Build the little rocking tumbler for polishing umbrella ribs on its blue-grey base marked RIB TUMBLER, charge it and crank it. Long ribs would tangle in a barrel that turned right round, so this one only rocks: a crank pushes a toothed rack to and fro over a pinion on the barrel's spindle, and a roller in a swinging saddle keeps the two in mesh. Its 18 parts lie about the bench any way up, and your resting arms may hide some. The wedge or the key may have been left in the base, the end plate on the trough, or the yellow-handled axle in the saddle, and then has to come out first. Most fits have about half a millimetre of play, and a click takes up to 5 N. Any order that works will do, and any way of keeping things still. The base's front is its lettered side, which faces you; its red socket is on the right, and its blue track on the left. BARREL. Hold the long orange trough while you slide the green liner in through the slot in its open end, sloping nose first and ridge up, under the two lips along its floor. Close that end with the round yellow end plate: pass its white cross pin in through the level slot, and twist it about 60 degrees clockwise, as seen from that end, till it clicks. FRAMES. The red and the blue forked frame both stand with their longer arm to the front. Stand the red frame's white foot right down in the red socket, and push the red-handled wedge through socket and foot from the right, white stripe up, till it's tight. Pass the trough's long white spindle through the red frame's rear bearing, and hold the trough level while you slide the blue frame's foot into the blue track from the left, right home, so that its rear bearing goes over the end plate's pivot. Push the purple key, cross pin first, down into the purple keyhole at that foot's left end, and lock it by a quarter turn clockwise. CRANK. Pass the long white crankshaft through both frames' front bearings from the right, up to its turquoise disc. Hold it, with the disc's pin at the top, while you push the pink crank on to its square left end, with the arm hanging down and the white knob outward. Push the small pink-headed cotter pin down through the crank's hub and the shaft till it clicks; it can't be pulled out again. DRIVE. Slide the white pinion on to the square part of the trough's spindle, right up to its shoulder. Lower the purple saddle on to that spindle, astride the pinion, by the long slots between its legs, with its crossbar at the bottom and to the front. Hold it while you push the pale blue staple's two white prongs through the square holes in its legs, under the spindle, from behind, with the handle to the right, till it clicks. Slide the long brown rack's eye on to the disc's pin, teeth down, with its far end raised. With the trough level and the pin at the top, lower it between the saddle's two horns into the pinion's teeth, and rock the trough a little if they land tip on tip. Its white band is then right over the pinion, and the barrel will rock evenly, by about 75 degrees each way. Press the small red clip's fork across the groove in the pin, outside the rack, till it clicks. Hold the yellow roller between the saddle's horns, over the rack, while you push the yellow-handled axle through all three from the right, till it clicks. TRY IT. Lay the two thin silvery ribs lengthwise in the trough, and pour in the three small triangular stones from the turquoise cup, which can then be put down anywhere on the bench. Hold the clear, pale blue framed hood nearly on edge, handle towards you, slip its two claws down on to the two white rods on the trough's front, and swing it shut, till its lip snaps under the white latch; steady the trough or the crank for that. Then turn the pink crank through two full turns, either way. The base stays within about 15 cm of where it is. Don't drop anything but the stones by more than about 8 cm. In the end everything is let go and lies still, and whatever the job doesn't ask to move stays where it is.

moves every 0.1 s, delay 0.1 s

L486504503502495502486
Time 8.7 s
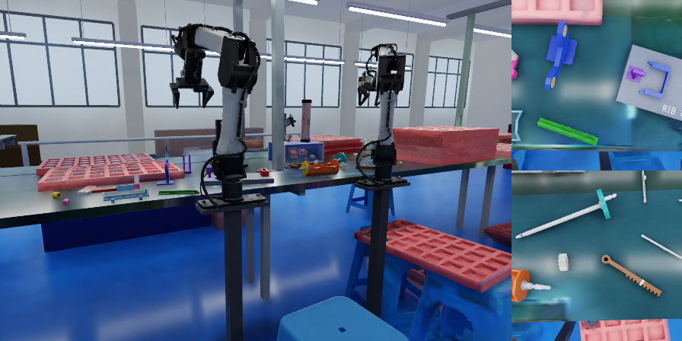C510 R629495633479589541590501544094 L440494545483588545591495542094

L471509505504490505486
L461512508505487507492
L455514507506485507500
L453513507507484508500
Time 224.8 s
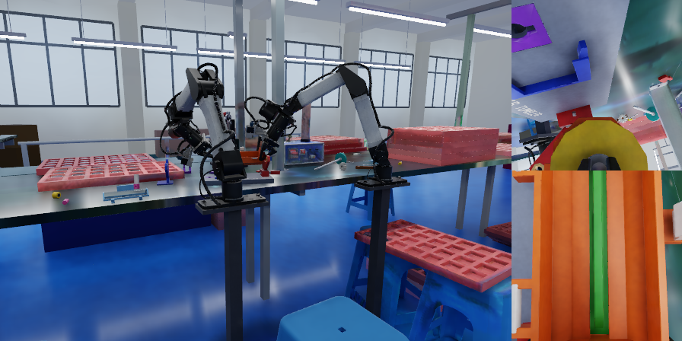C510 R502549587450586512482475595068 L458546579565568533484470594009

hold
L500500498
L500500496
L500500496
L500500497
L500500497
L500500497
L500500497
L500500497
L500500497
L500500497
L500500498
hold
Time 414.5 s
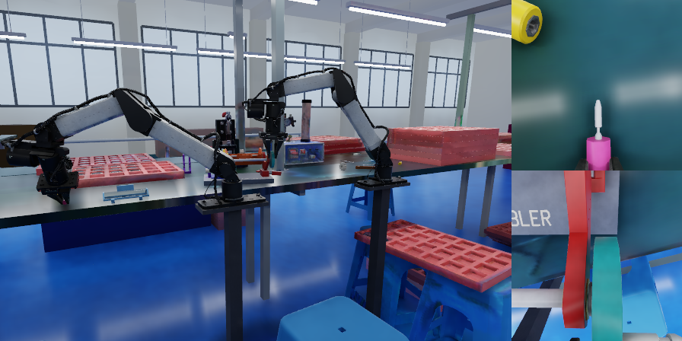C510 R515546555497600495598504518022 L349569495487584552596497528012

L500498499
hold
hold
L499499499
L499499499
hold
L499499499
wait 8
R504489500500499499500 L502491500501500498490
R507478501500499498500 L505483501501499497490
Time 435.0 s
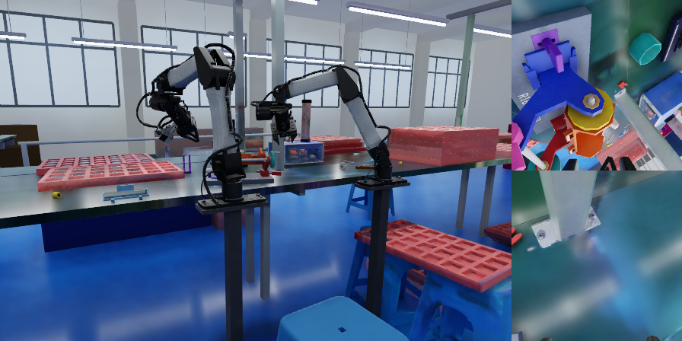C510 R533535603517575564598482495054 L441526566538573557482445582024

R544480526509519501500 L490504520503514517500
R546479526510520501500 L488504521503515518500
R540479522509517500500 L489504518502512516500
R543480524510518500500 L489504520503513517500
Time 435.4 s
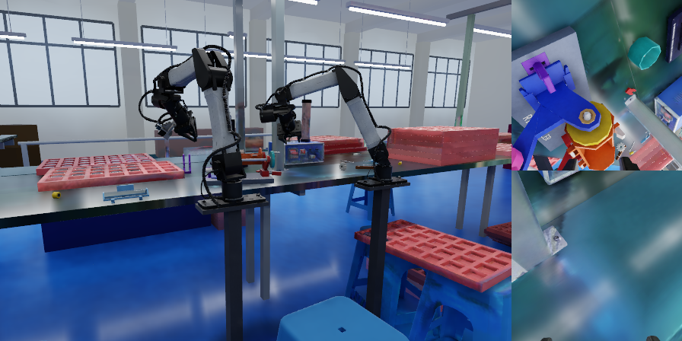C510 R543536611527573563596485476054 L438526571535576555500442581024

R546481525510519501500 L488504521503514518500
R541481520509516500500 L488503521503513516500
R543482522510518500500 L488503523503514517500
R544483522511519500500 L488504523503515519500
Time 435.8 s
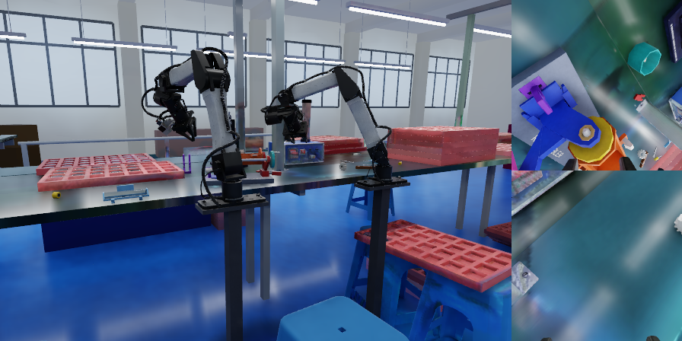C510 R551536618536570561591490459054 L436526575531579553516441579024

R541484517510516499500 L490503521503513517500
R544488518510517498500 L490504522502513517500
R545491517510517498500 L488503523503514518500
R541491515510516498500 L488503523503512517500
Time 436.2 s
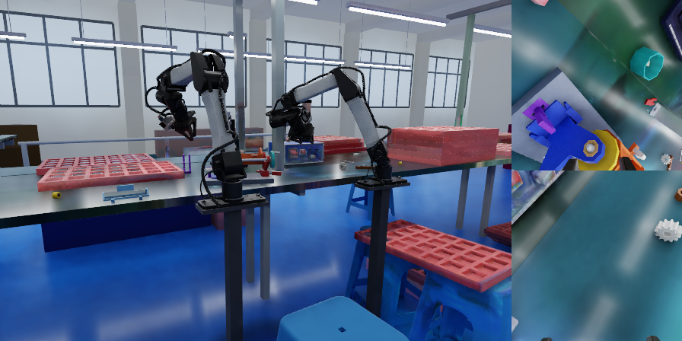C510 R562538623546568558582493443054 L434525580527582551533442575024

R541497515510516497500 L489504522503513517500
R539502515510515497500 L489504523503513517500
R540509514509515496500 L487503526503513518500
R537516513508513495500 L488502526503513518500
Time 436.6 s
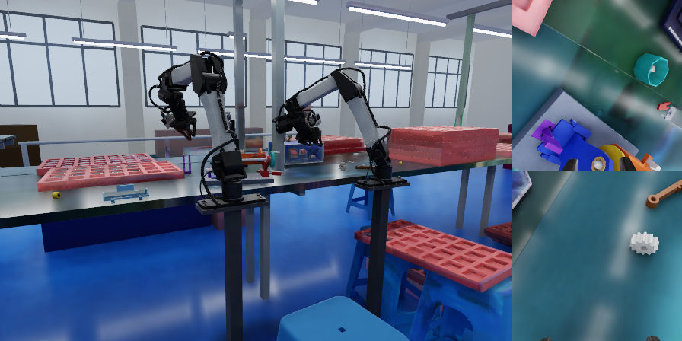C510 R573542627556564552571494430054 L432526584523584550548446569024

R533522512507511494500 L488502526503513518500
R530529509506509492500 L488502526504513518500
R522521508505506493500 L490503521503510514500
R523520507505506494500 L490503522503510515500
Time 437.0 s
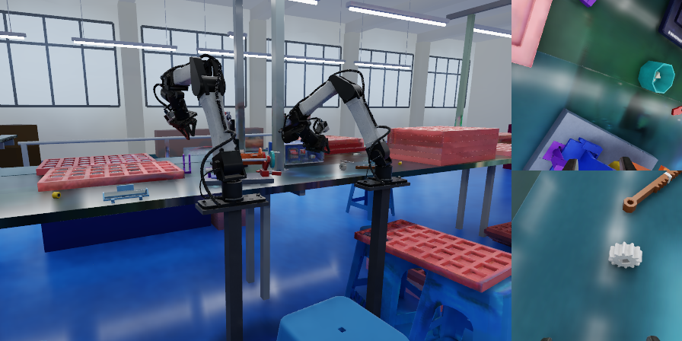C510 R583552629565560547563493422054 L430526589518585548562452562024

R526519507506506495500 L488502525503511516500
R532524505505507494500 L488501528504513518500
R532523507507508495500 L488501532504515520500
R529518509509508497500 L488502534504517522500
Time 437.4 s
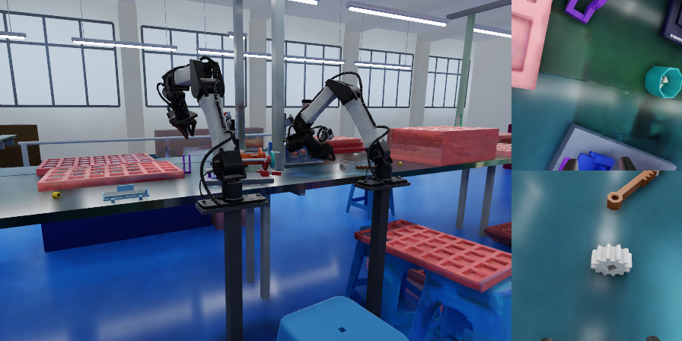C510 R590560629569558543557493418054 L428526593514587548573458554024

R522509511510506498500 L486502537504518524500
R519504510508504498500 L486503538504519525500
R514499507505502497500 L486503538504518526500
R511497503503501496500 L486503539505518526500
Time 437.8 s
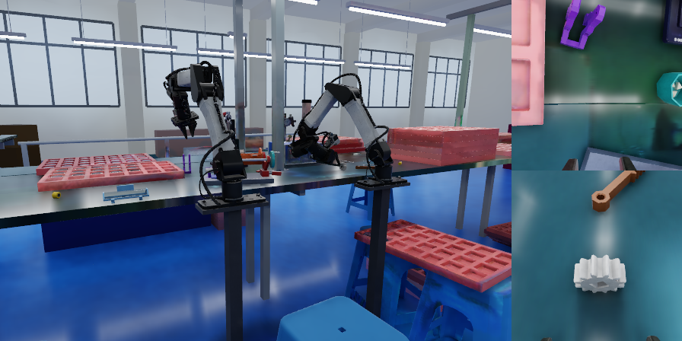C510 R595565631571557542551499414054 L426526601507588547588472539024

R508494502502500495500 L486505540505518526500
R507493502502500495500 L486505542506517525500
R507493502501500495500 L487504535506512520500
R507493502501500495500 L489505532505508516500
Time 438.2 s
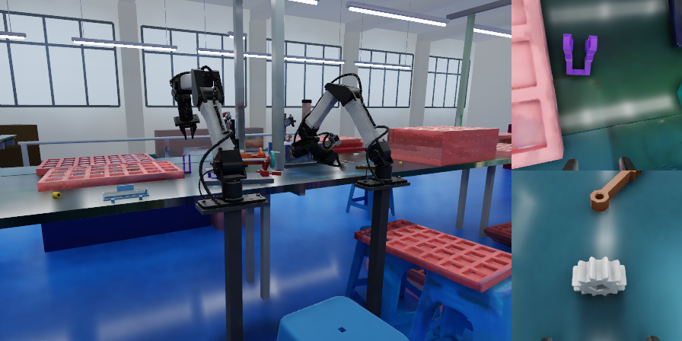C510 R596565631570557542551500414054 L425529608500588548596487523024

R507493502501500495500 L490505529505506513500
R507494501501500495500 L491506530506504512500
R506495500500500495500 L493507528505504510500
R505496499499500496500 L494507525505502508500
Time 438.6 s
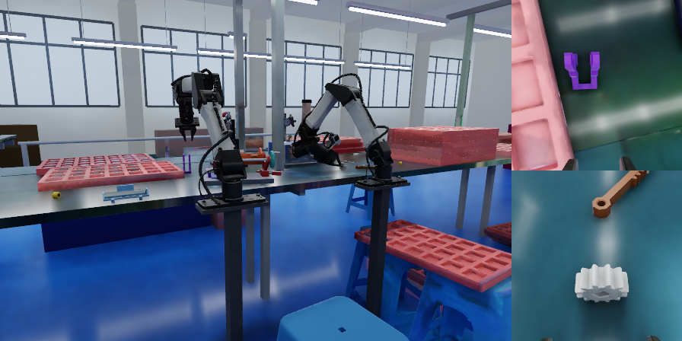C510 R596564632572555543551501414054 L423530611497588548598493519024

R504498498498500497500 L495509523504501507500
R502498498 L495509522505501506500
R501499498 L496509522504501505500
L497510521504501505500
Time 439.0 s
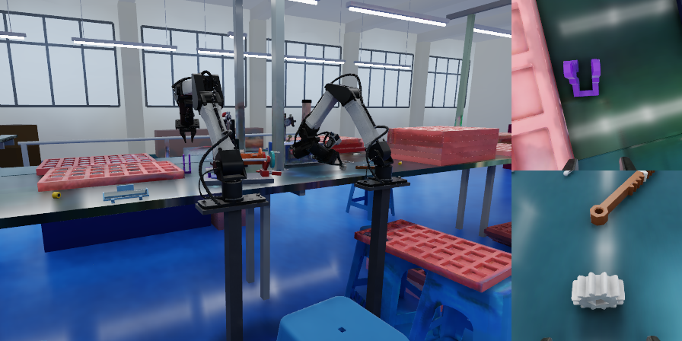C510 R598563632573553543551499414054 L423532613496587549598494518024

L498510519503500504500
L498506518504500505500
L497503518504500505500
L497503517504500505500
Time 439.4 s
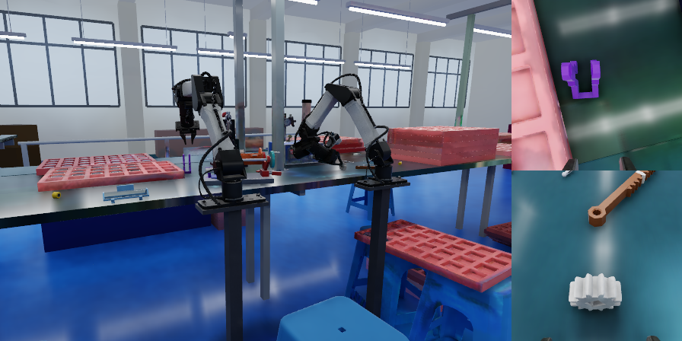C510 R598563632573553543551498414054 L423534614497588548598494518024

L497503516504500505500
L497503516504500505500
L498503515504500504500
L497503511503500503500
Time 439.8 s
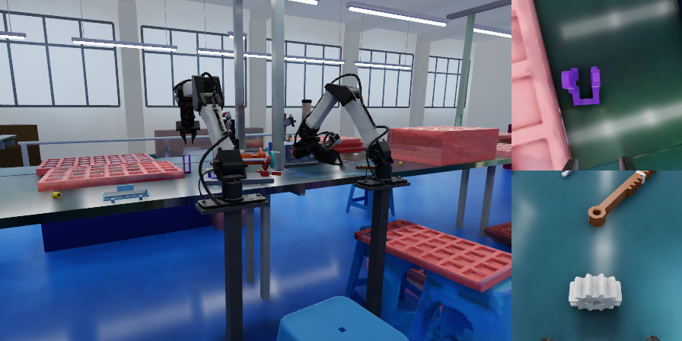C510 R598563632573553543551498414054 L423534616494586550598496517024

L497502506
L497501502
hold
L500502498
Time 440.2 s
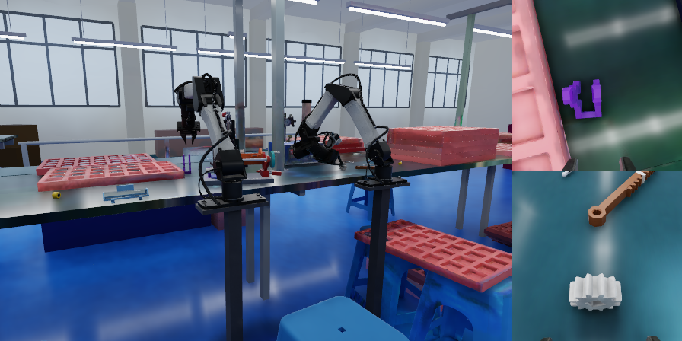C510 R598563632573553543551498414054 L422534618492585552599498517024

L501502497
L501501497
L500499498
L500498499
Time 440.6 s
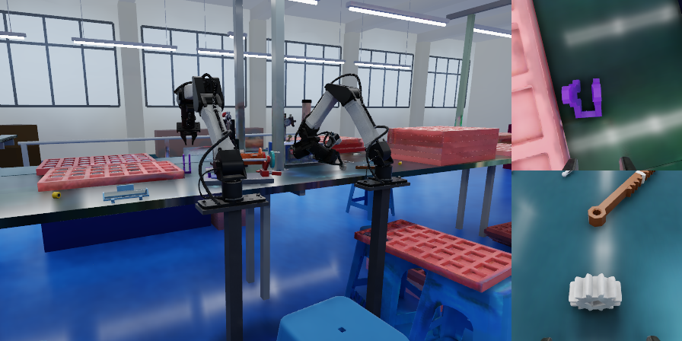C510 R598563632573553543551498414054 L422535618493585552599498517024

L500498498
L500498498
L500498499
L500498499
L500498499
L500498499
L500498499
L500498499
L500498499
R504504507501499500513 L501498499
R508508514502498499513
R508508513503498499507
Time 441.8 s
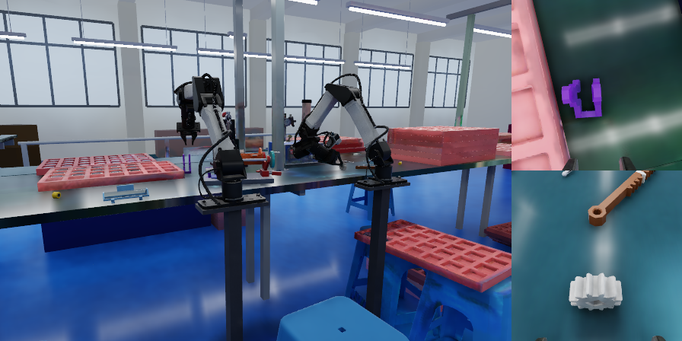C510 R598563633573554543551499414066 L422535618493585552599498517024

R513510513502498499500
R515510510501497497500
R516509509501497497500
R515507509501498497500
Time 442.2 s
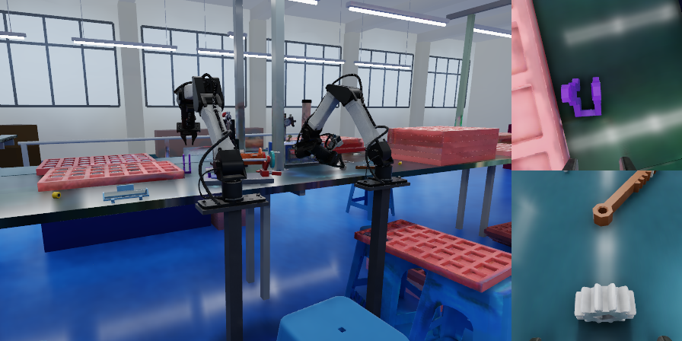C510 R601567635572555542550500414066 L422535618493586551598498517024

R513504508502498497500 L500498500
R512503507502498497500 L500498500
R511502505502498496500
R510501504502498496500 L500498500
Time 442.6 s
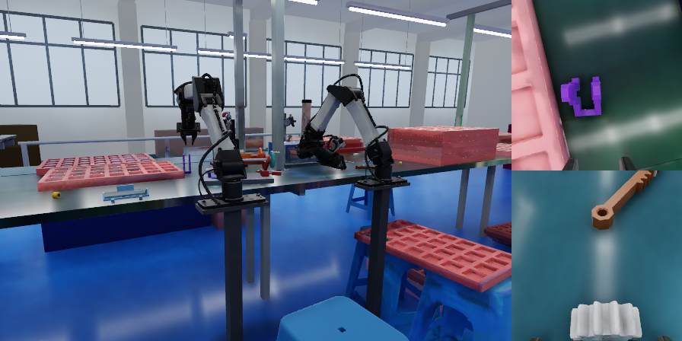C510 R603568636572555542550499414066 L422535618493586551598498517024

R510501504502498496500 L500498500
R511501503501498496500
R512501502501499496500
R510500502501499496500
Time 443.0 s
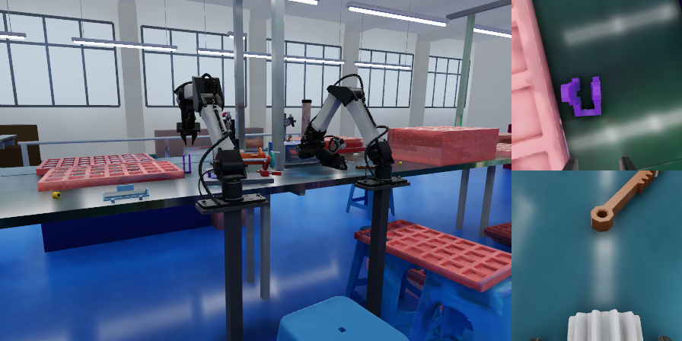C510 R604569637572555541550499414066 L422535618493586551598498517024

R508499502502499497500
R507499502502498497500
R507499502502498497500
R507499501502498497500
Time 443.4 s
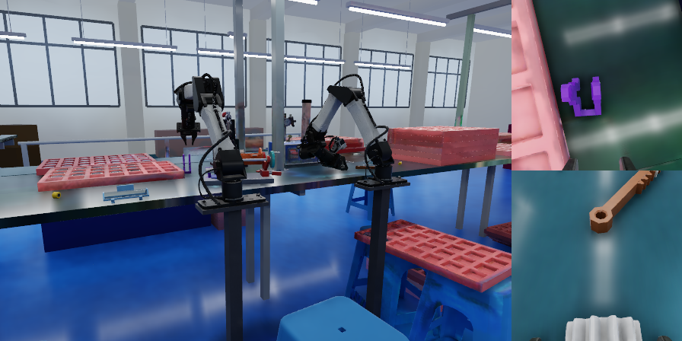C510 R605570637572555541550499414066 L422535618493586551598498517024

R507498502502499497500
R505497502502499497500
R502496503
R501497502
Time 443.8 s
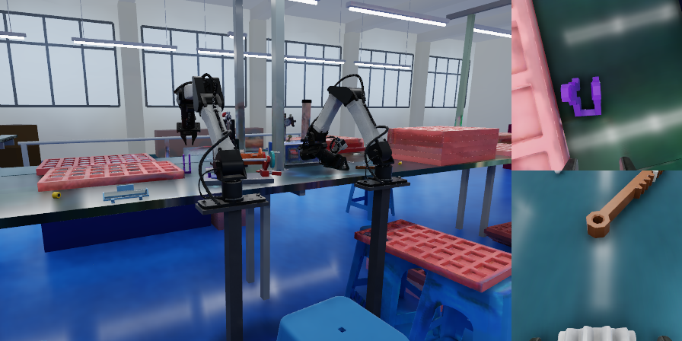C510 R606569637573553543551498414066 L422535618493586551598498517024

R500498500
hold
R500499500500500501470
R500499500500500501470
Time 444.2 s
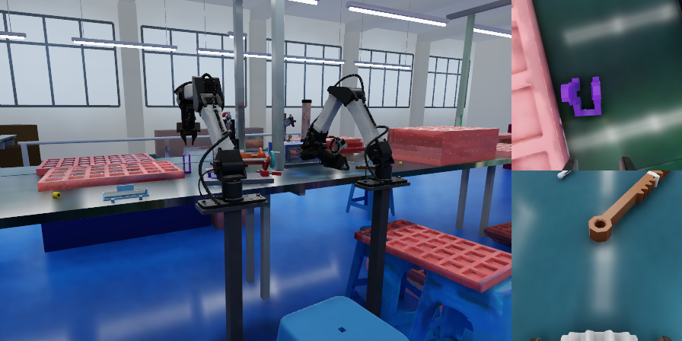C510 R607569637574552543552498414053 L422535618493586551598498517024

R500499500500500501483
hold
hold
hold
R499499500501500501461
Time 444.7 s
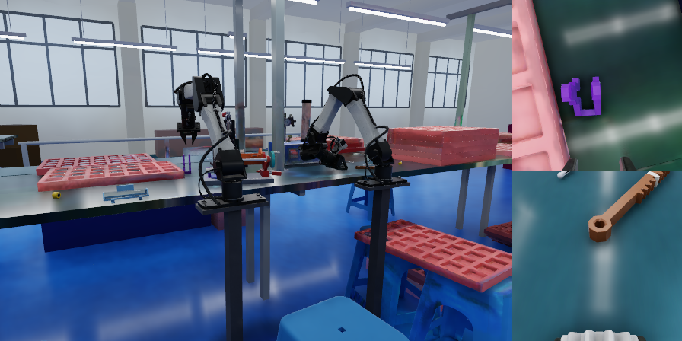C510 R607569637574552543552498414039 L422535618493586551598498517024

R499499500500500501461
R499500500500500501462
hold
hold
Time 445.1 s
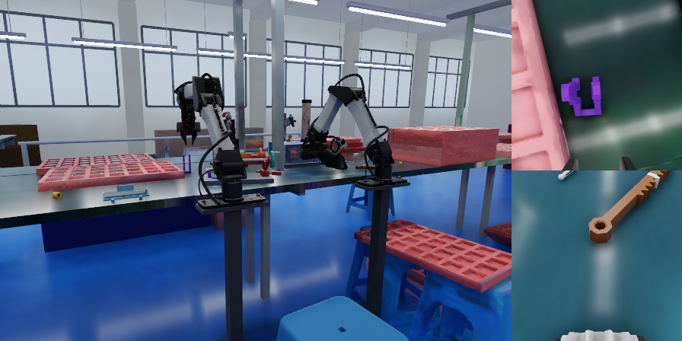C510 R607569638573552544552499414039 L422535618493586551598498517025

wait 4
R501493498498500499490
R502485496497500499490
R501475493495500500490
R500468490492499500490
R496470477485496503490
R490475466480494506490
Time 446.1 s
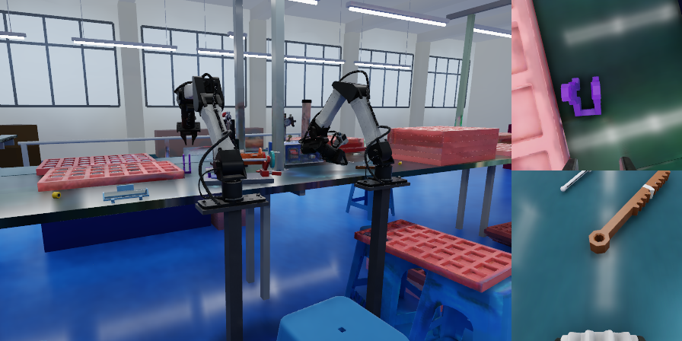C510 R607561636571556543552499415039 L422535618493586551599498517024

R491485470482494505490
R491495465479492505490
R493503462476490505490
R491506461474488507490
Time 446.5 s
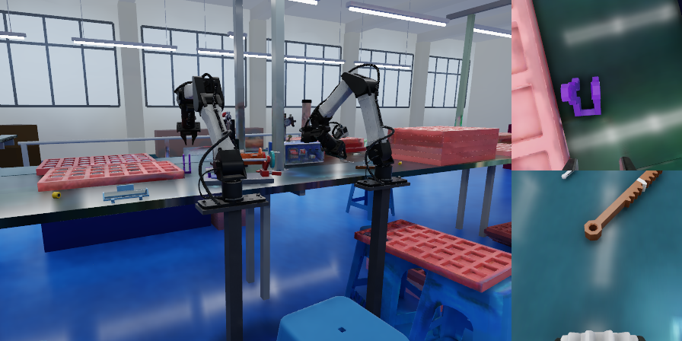C510 R603556629562568540558494419039 L423535618493586551599498517025

R486505464475486509490
R484506468476485510490
R484509469476483510490
R484509470477482510490
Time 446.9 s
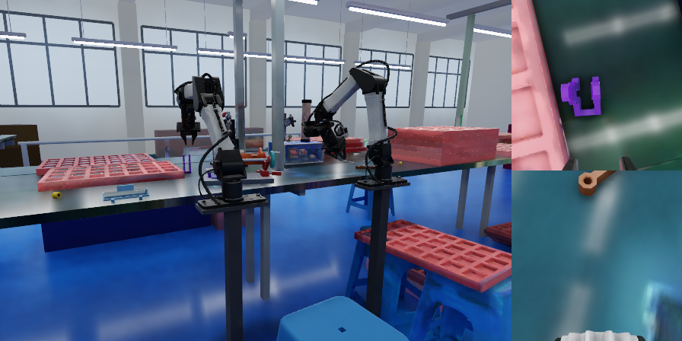C510 R598556621548581533569489429039 L423535618493586551599498517025

R482509472478481511490
R479508475480480512490
R477508478482480513490
R475507480484479514490
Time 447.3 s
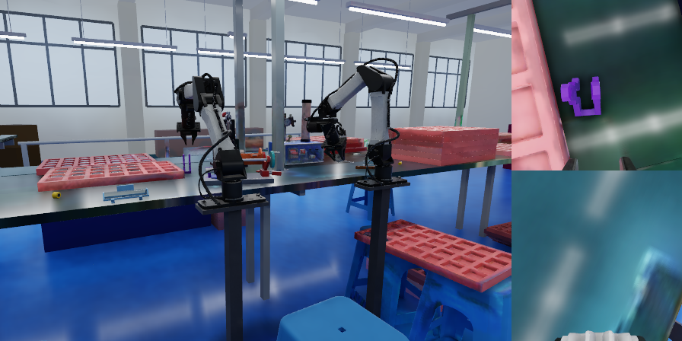C510 R594557614533591525582486444039 L423535618493586551599498517025

R473506482485478515490
R470505485487478516490
R469505486488477517490
R468505487490477517490
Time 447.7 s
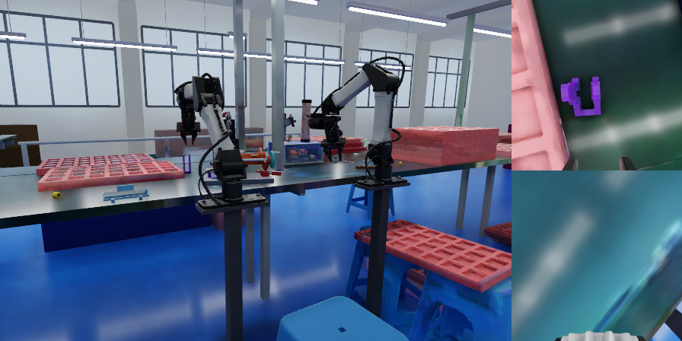C510 R588557609516597518593492463039 L423535618493586551599498517025

R467504487491477518490
R466503489492477518490
R465502490493476519490
R465501491495476519490
